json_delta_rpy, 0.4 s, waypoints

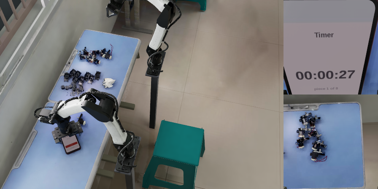R 273 -357 463, 50 0 -87, -2 -100 -2, 94. L 302 312 177, -4 0 -100, -76 -65 3, 94. Camera -240 968 1605, 15 -57 -81, -97 -25 0

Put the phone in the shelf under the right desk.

{"left": {"position": {"x": 9.2, "y": -0.1, "z": -10.6}, "rotation": {"roll": -0.1, "pitch": -1.9, "yaw": 0.0}}}
